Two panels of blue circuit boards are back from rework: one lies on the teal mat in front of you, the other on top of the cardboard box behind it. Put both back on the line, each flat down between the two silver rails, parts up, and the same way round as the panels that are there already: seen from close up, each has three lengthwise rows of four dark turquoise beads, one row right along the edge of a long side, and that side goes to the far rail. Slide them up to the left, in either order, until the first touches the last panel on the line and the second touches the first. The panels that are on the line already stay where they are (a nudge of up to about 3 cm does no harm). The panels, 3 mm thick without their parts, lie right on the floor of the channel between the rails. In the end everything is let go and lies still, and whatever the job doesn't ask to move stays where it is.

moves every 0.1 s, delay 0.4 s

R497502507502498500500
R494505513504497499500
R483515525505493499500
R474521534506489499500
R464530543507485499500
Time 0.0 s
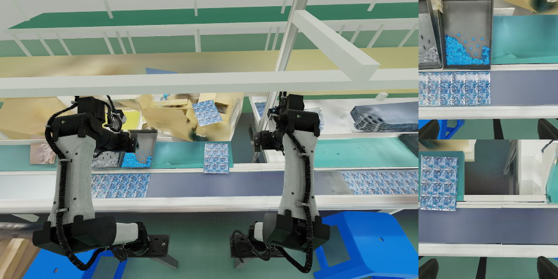C549 R551629357497590544600502502094 L415625356499589545600502499094

R460536549508484499500
R455542552507483500500
R454543554508482500500
R454542554508482500500
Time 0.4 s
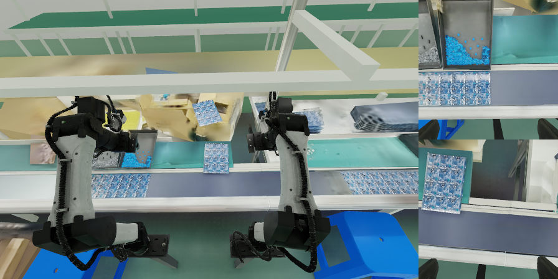C549 R544637363492589545599502514094 L415625356499589545600502499094

R452541553508481501500
R450542552508479502500
R448543550507478502500
R452544545507480502500
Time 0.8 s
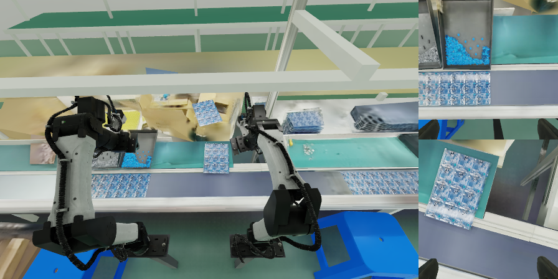C549 R529654376484589542595501533094 L415625356499589545600502499094

R455544540506481503500
R464536532506485503500
R472531525505488503500
R481520516504492502500
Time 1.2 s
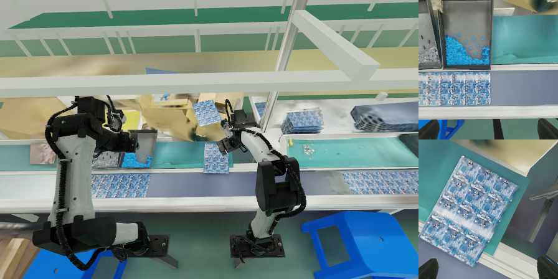C549 R515672389477589538586500551094 L415625356499589545600502499094

R487514508503494502500
R490507504502496502500
R492505501501496502500
R492504500500497502500
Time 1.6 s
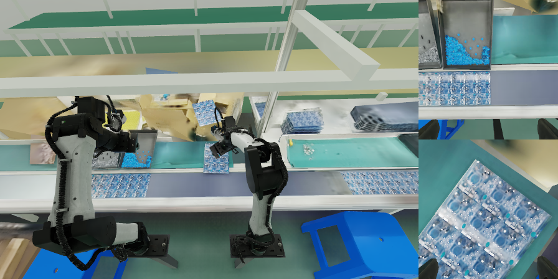C549 R508685395473589536581500559094 L415625356499589545600502499094

R492505499499497502500
R492505498499497502500
R492505498499497502500
R493504498499497502500
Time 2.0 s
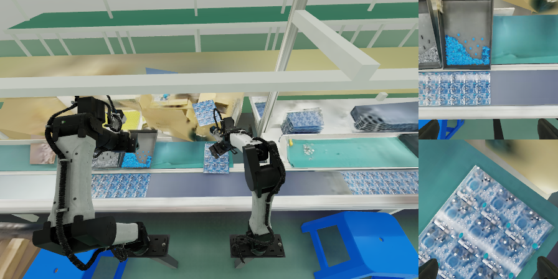C549 R508686397472588538580499561094 L415625356499589545600502499094

R495503499
R498502499
hold
hold
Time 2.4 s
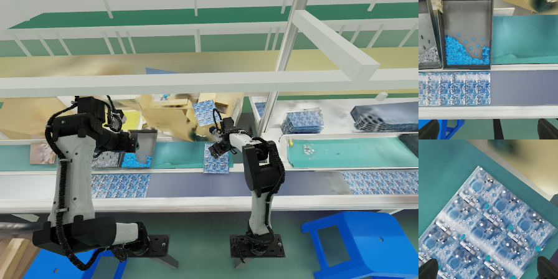C549 R506687397471588537578500562094 L415625356499589545600502499094

hold
hold
R501501502502501500500
R501502505504501501500
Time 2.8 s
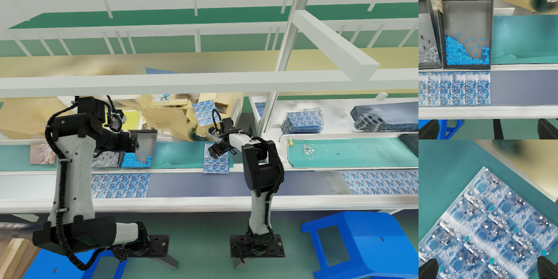C549 R506687397469588536578501563094 L415625356499589545600502499094

R503506506505500501500
R504507507506500501500
R504508506505500500500
R504509505504501500500
R504508505
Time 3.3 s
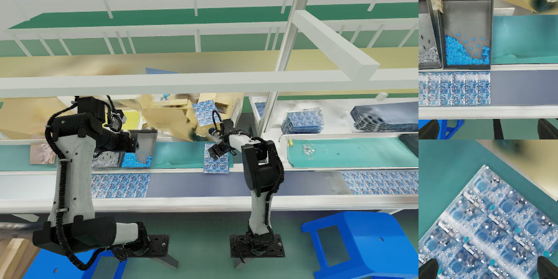C549 R506689396469588537578500563094 L415625356499589545600502499094

R504509504
R504507504501501500500
R504505503
R504501504
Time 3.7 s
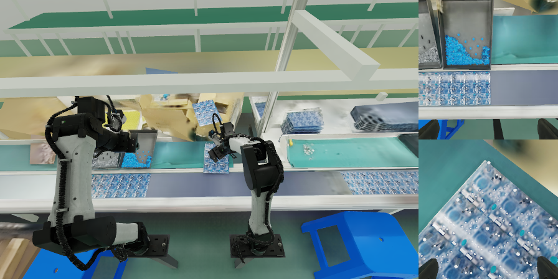C549 R505693396468586540577499564094 L415625356499589545600502499094

R503500503
R503499503
R503499503
R504500502
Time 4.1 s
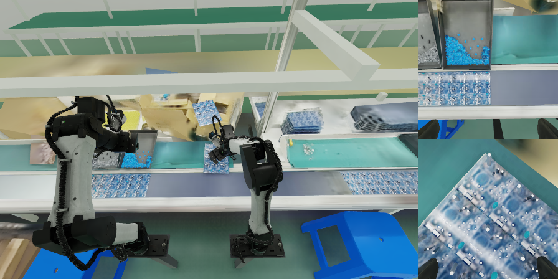C549 R505695396468586540577499564094 L415625356499589545600502499094

R504500502
R503500502
R503500501
R503500501
R503500501
R503500501
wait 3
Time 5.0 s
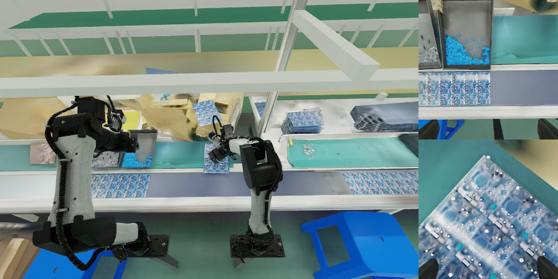C549 R506695397468586540577498564094 L415625356499589545600502499094

hold
R500500500500500500491
R500500500500500500491
R500500500500500499482
R500500500500500500482
R500500500499500500482
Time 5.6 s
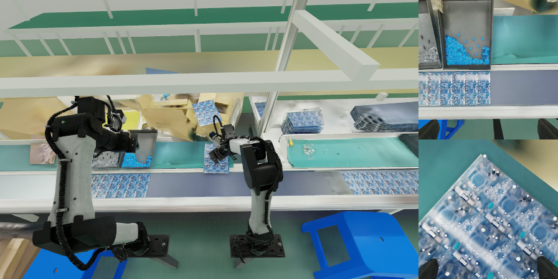C549 R506695397468586540577498564092 L415625356499589545600502499094

R500500500499500500482
R500500500499500499491
R500500500499500500491
R500500499499500499491
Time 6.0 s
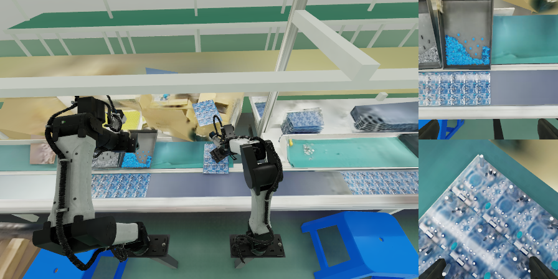C549 R506695397468586541577498564079 L415625356499589545600502499094

hold
R500498497
R500495495497500499490
R498485492496499500490
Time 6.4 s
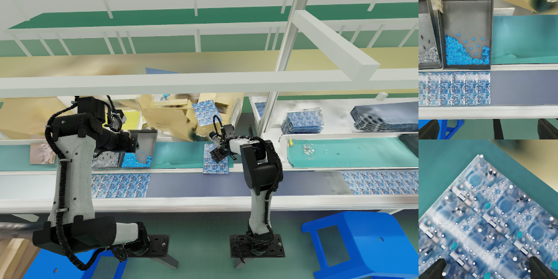C549 R506695397468586541577498564079 L415625356499589545600502499094

R497476489496498500490
R484468481496490502490
R471460474497482504490
R452456463498469506490
R435452455500458509490
R423453449500450510490
